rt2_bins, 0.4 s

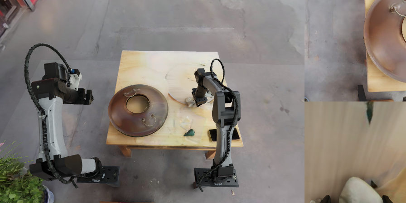R 440 -250 21, 0 1 -100, -98 -21 0, 51. L 276 346 304, 43 -2 -90, -1 -100 1, 93. Camera -124 1 935, 52 3 -85, 3 -100 -2

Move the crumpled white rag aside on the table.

0 128 128 129 127 128 129 146 128 128 128 128 128 128 0
